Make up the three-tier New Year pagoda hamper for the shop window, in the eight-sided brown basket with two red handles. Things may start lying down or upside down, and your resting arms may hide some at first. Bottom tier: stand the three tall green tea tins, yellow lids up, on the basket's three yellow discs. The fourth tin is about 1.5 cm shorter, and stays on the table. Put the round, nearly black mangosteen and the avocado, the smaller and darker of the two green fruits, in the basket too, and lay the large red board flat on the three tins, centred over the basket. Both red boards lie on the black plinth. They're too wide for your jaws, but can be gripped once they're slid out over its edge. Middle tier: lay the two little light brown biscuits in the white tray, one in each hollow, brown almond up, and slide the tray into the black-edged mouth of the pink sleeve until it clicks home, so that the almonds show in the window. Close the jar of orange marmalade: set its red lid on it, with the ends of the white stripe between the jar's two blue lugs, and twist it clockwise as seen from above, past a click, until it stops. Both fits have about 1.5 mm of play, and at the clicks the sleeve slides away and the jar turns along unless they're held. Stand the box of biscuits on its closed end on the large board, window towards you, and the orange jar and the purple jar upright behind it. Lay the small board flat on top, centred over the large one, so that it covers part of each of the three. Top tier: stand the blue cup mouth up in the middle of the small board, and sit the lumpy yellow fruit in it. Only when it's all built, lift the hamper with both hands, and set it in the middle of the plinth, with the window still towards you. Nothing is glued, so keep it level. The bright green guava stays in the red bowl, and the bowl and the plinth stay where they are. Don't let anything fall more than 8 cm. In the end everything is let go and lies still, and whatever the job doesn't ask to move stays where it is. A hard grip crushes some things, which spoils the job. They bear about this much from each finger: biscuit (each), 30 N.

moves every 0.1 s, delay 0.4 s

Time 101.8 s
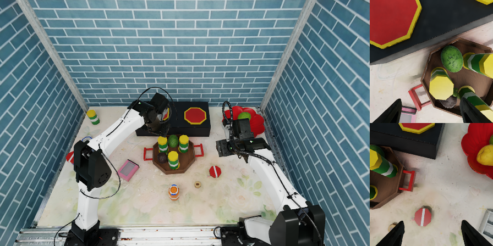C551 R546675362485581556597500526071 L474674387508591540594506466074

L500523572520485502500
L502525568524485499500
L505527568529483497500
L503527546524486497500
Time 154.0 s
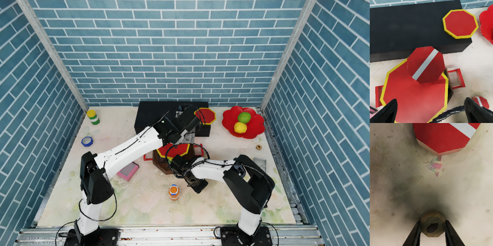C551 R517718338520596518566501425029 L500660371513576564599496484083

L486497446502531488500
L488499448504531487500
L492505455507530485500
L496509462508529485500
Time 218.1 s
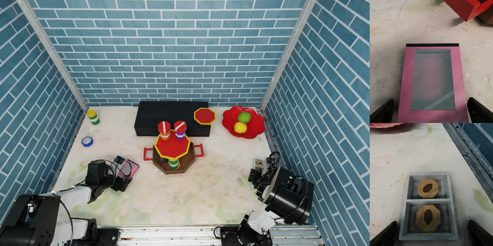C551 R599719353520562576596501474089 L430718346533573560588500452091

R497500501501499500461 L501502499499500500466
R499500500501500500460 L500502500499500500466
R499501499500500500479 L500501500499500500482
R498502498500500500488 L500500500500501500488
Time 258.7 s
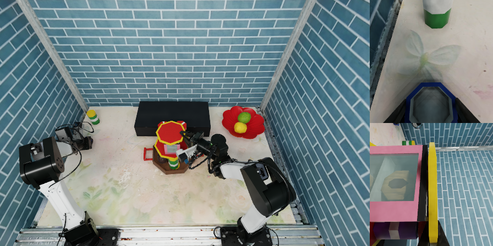C551 R500668376419500558500400501006 L368718398495570571600499507056

L501479499501500500490
L499478503503500501490
L499478503504500502490
L498479504505500502490
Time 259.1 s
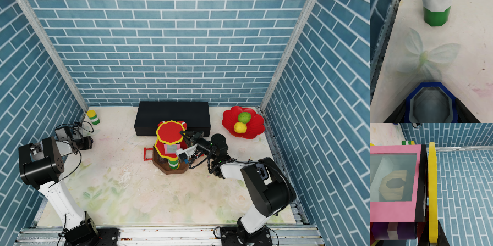C551 R500668376419500558500400501006 L368718397496571570600498507056

L498479504505500502490
L499479504505500502490
L499479504505500502490
L499479503505500502490
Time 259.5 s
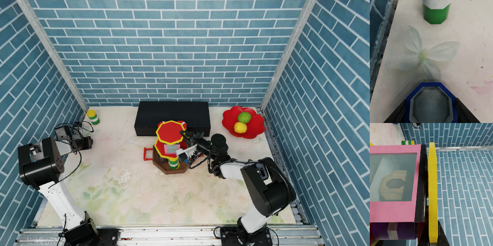C551 R500668376419500558500400501006 L369717397497573568600498507056

L499481503504500502490
L499489502
L500498500
L501503499
L501504499
L501503499
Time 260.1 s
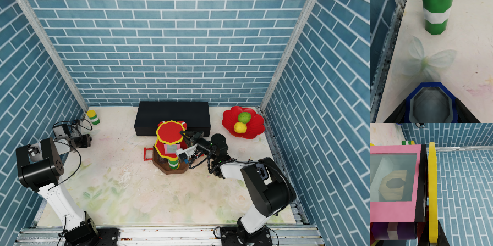C551 R500668376419500558500400501006 L368712398495570571600499507056

L500503499
L500503499
L500503499
L500503499
L500503499
L500503499
L500503499
L500503499
L500503499
L500503499
L500503499
L500503499
L500503499
R500500500500500500540 L500503499
R500500500500500500540 L500503499
R500500500500500500528 L500503499
L500502499
L500502499
hold
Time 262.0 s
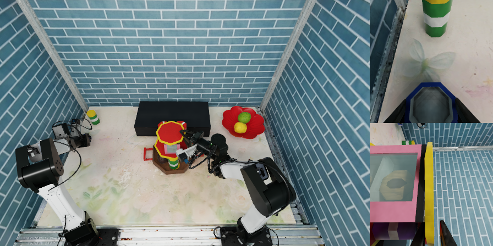C551 R500668376419500558500400501031 L368711398495570571600499507056

hold
R504501496 L501489498499500499490
R508500492 L503478495497500498490
R513501487 L508459493497499498490
R516501482500498500500 L511438495
R518501479499498501500 L515413498502498501490
R520501478 L520402499503498501490
R525502480494502505500 L523404494502496500490
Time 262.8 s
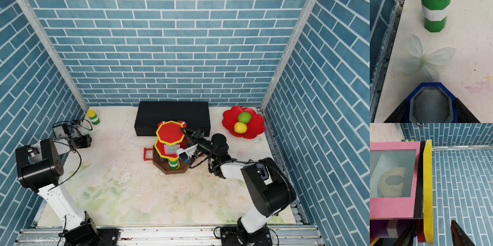C551 R501667376419500559500400501045 L369713396497573568600498507056

R530503483490507508500 L525410489500495499490
R538490497485516516500 L532420484498493499490
R546478510481524523500 L538425482498493499490
R553477522479529527500 L550434479499493499490
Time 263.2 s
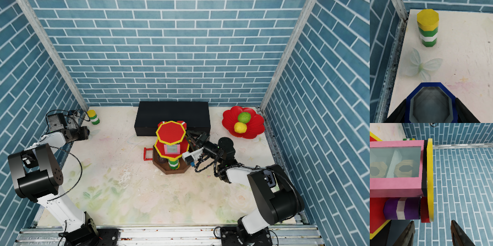C551 R508668372420501560501400502045 L373691396495571570600499508056

R558487528477530529500 L556440477500492500490
R560504533474530529535 L562450476501492500490
R560513535473531529535 L563456476503491500490
R560512532475531530518 L564468478503490500490
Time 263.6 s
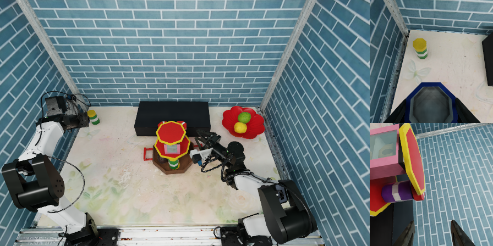C551 R519662371430496571516402510045 L384668396493570571599499511056

R559512530476531530500 L563475480503490500490
R560513529477531529500 L563480481503490500490
R559515528477531529500 L562483481503490500490
R558519526477531529500 L562484482503490500490
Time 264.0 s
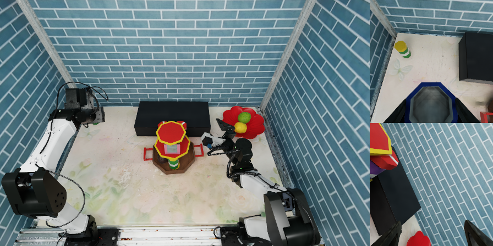C551 R536660380456498590546414521079 L409656392493571570599499511056

R557524524478531529500 L562488483503490500490
R555533521478531529500 L562492483502490501490
R553539519478532529500 L561494482501490502490
R546548515479532529500 L561492482501491502490
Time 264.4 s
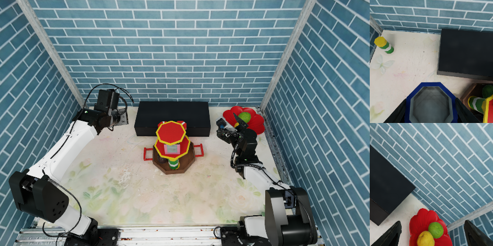C551 R552660390484509598573435518079 L435654387493570571599499511056

R541553511480532528500 L560491482502491502490
R531560505480532528500 L556493483502493502490
R525564502480532527500 L552495485501494502490
R520564501480531526500 L536500489502495501490
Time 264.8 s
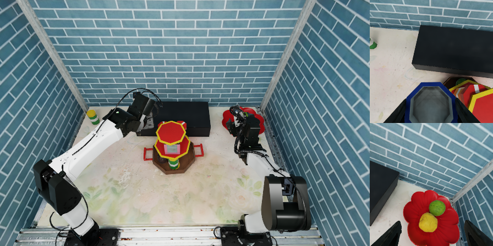C551 R568665398508527596591460503079 L462654383492570571599499512056

R517563502480529526500 L522504493504496500490
R510554506483522522500 L500509492502496502490
R504545510486515519500 L490510494502496503490
R503532511492508512500 L487502497502497503490
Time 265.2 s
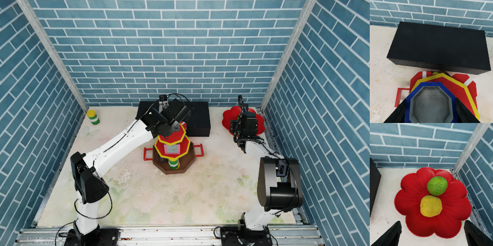C551 R576681403525550583597483481079 L488654380494569572599496512056

R502523513496502506500 L488490498503497501490
R501515507498500502500 L490481498504498499490
R500509504 L489481498504498500490
R498504503 L489481498504498500490
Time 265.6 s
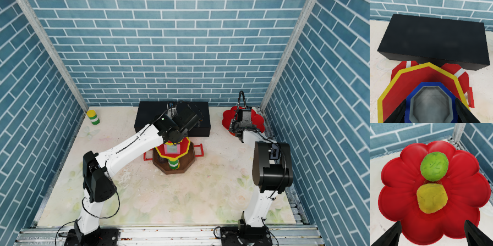C551 R579696409528567568593499463079 L493661377491570571599499513056

R498502503 L488481498503498500490
R498502503 L490482497503498500490
R498502502 L492487497
R498502502 L495494498
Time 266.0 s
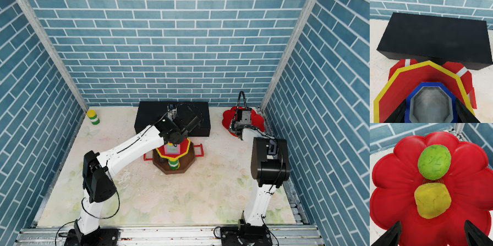C551 R580700410527570566592500461079 L493662378491569571599499513056

R498502502 L498499500
R499501501
hold
hold
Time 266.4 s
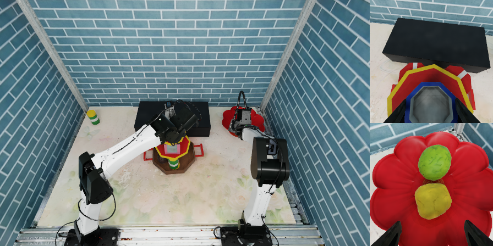C551 R580700411527570566592500462079 L490658377490567573599498515056

hold
L502500501
L502501501
L501502501
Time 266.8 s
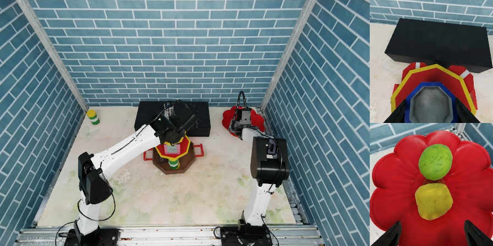C551 R579700411527570566592501462079 L490658377489567573599499515056

L501502501
L501502501
L502502500
L502502500
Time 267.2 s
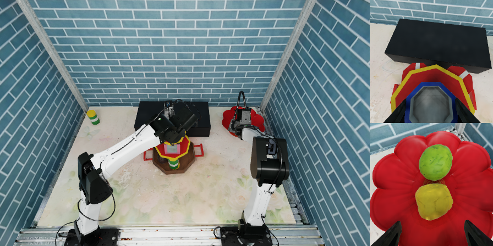C551 R579700411527570566592501462079 L490657377490567573599499515056

L501502500
L501502501
L501502501
L501502501
L501502500
L501502500
R501502511502498501500 L502507500
R501505523505497501500 L503511501500500499490
R504511527504497501500 L501515499
R508516525 L499518497498500501490
R511518518500500500500 L497512497
R512517514 L498504498
R510515511499502499500 L498502498
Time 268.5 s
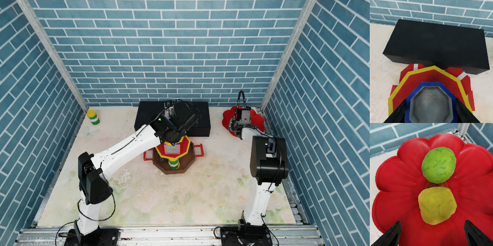C551 R579701414525569568593502463079 L491658377490567574599498515056

R509515507498502499500 L498500497
R508511505498502499500 L497500497
R508509503498502499500 L497501496
R508506502 L497501496
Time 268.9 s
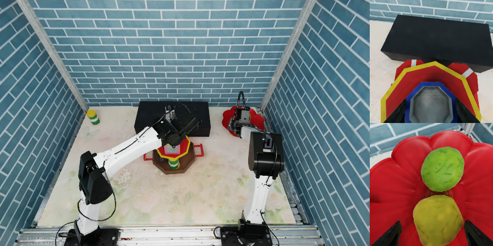C551 R581707419524569568593503464079 L491662377489567573599499515056

R508505501 L497501496
R507505500 L496501497
R507505499 L497501497
R507505499 L497501497
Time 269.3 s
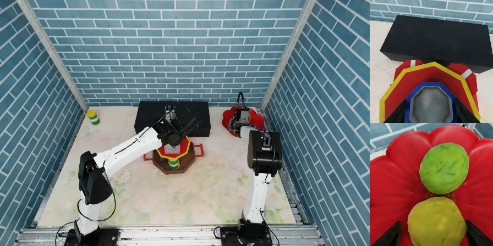C551 R581710421525570568593503464079 L491662377490567574599498515056

R507504499 L498501497
R505503498498501499467 L498501497
R502502498499501499467 L499501498
R501501499499500499478
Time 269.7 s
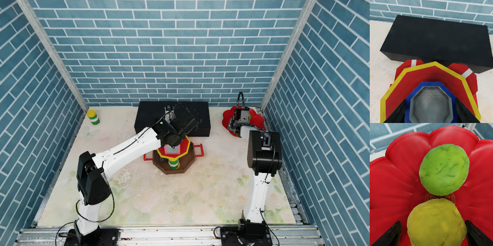C551 R581710421525569568593503463079 L490662377490567574599498515056

R500501499499500500480
R499501499499500500480
R499501499499500500480
R499489500501500500490
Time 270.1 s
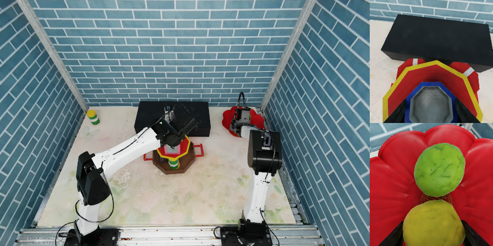C551 R583711421526570567592502462068 L490662377490567573599498515056

R499478500502500500490
R499477500
R499476500501500500490
R499477500
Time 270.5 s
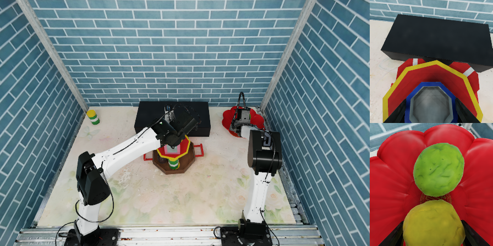C551 R583711421526570566592501462067 L490662377490567573599498515056

R499477501
R499478502503500500490
R499478502504500500490
R499478503504500500490
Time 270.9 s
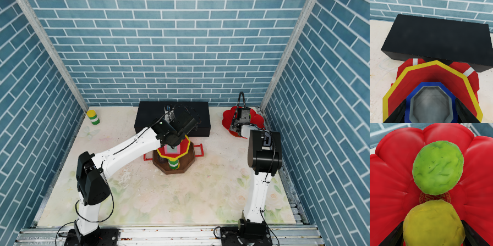C551 R583711421526572564592500462067 L490662377490567573599498515056

R499478503504500500490
R499478503504499500490
R499479504505500500490
R499483504504500500490
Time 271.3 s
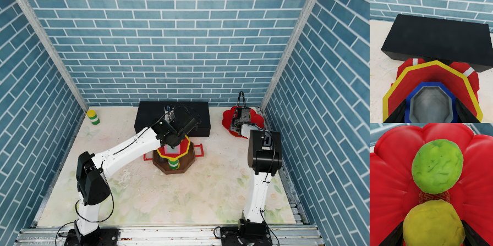C551 R583710420527573563592500461067 L490662377490567573599498515056

R499491503
R499498502
R499502500
R499503500
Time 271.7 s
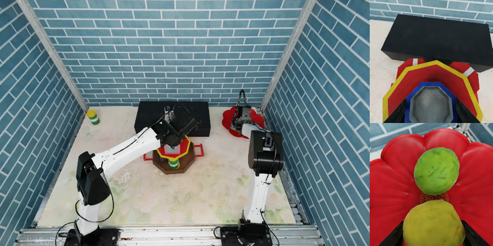C551 R583706420527571565592500462067 L490662377490567573599498515056

R499503500
R499503500
R499503500
R499503500
R499502500
R500503500
R500502500
R500502500
R500502500
R500502500
R500502500
R500502500
R500502500
R500502500
R500502500 L500500500500500500528
R500502500 L500500500500500500528
L500499501501500500519
R499502500 L500497503
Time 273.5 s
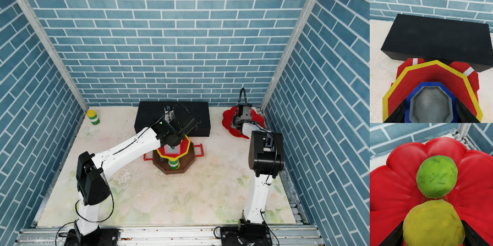C551 R583704421527570566592501462067 L490662376490568573599498515056

L500497503
L500497503
R499490497499499500490 L495479495504497501500
R497478495497499500490 L489462486506495502500
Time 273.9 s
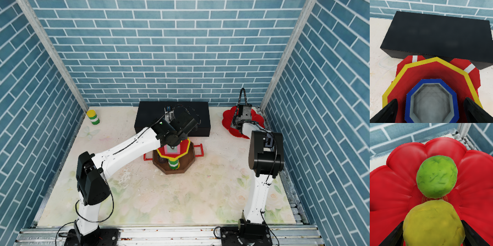C551 R583704421527570566592501462067 L490663376490569572599499514082

R490459492496497500490 L490455473504497503500
R484440490497495500490 L493457461502500504500
R479421486498494500490 L482463467501504502460
R475411483499493500490 L469465480502506499460
R476409480499495500490 L451472491504505498476
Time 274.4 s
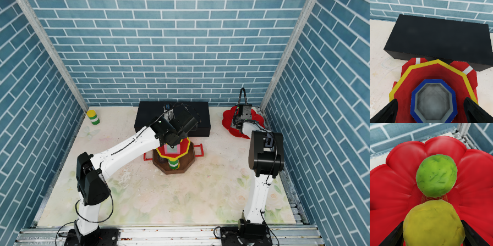C551 R583703421527572564592500462067 L490658375489567573599498516082

R479414475497498499490 L444479498505504497500
R475424470496499498490 L450497501505503497500
R469430465495500498490 L460509503505504497500
R458441459495500498490 L474525505505504497500
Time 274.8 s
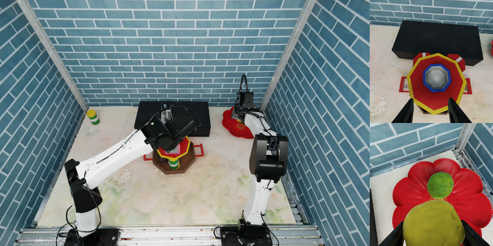C551 R579681421525571566593501465067 L486647365493566575599498511042

R450446456497501499490 L482532507505504496500
R443458453498501499490 L491540509506504495500
R440466452499501499490 L496543510508504494500
R439476453500501499490 L500555511507504495500
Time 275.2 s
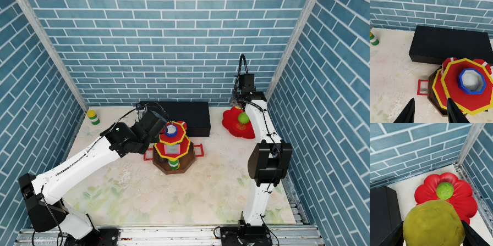C551 R569655417523569569595501468067 L466646363494563577599496511040

R440482454501501499490 L503564513507504495500
R440492457500501498490 L503565514506504496500
R439499459499501498490 L501562513505504497500
R440499460499501498490 L502551514503503498500
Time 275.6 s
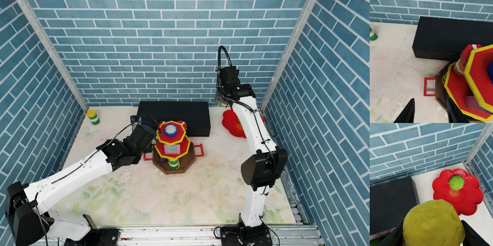C551 R550643409520569570596501472067 L460661363495563578599497510040

R440499461500501497490 L500544514502502498500
R440503463499500496490 L500531512501501498500
R440507462498500495490 L498525509499500499500
R446508465497496497490 L500515506
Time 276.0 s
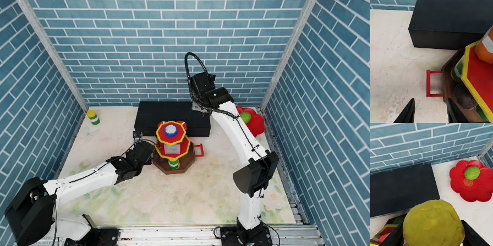C551 R525642396516569571598501478067 L457685363495562578600498507040

R453509467496493498490 L501510504
R471513479498495499490 L501507502
R479514492501498502490 L500507501
R496520496500500499490 L500508501
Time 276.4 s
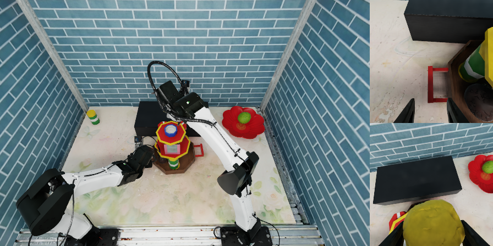C551 R496640384508568573599503486067 L455698365495563577600499507040

R508516494499501497490 L499508501
R512499493 L499507500
R510486495503501502490 L499505499
R508486496503501502490 L500502499
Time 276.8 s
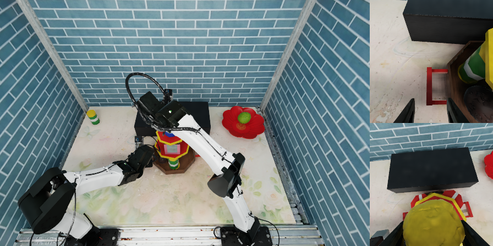C551 R483647377504570571600502493067 L456698366496563578600498507040

R508490496
R508493496
R508492496
R507492496
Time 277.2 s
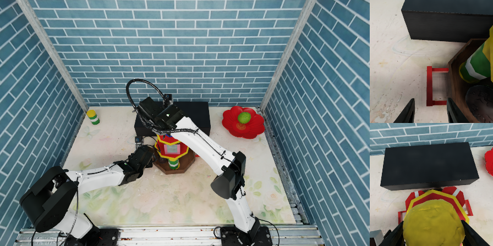C551 R484651377505571570600500492067 L455700366496563577600498507040

R506493497
R505497499
R503501500
R501503500
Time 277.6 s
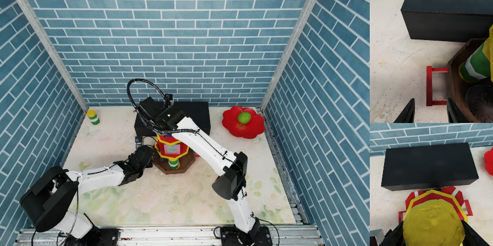C551 R484650376505571570600501492067 L455700366496564577600498507040

R501503500
R500502500
R500502500
R500502500
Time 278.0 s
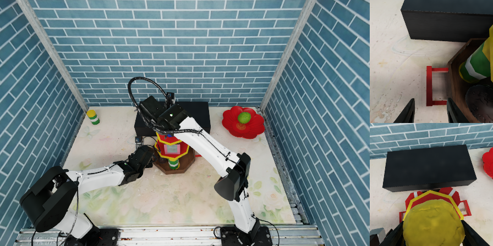C551 R485648376505570571600502492067 L455700366496564577600498507040

R500502500
R499502500
R499502500
hold
hold
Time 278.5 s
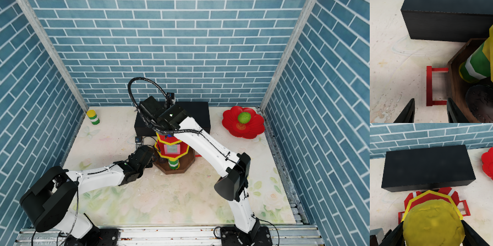C551 R486648376505570571600501491067 L455700366496564577600498507040

R499502501
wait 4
R497506501
R495510502501500501490
R496514501
R497513500500500501490
R498501499
R500501498
hold
hold
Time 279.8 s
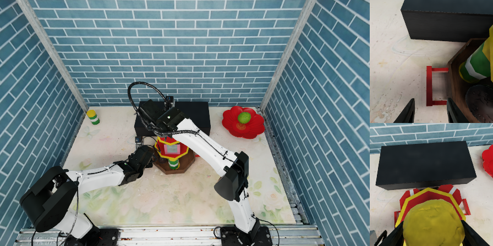C551 R485653376507571570600498491067 L455700366496564577600498507040

hold
hold
R500501498
hold
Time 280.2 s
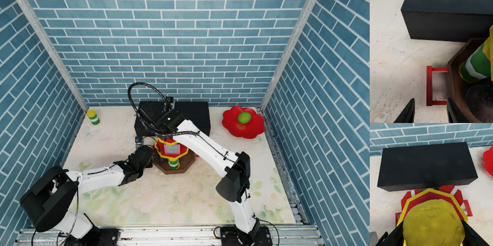C551 R485653376507570571600500491067 L455700366496564577600498507040

hold
R499501498
R499501498
hold
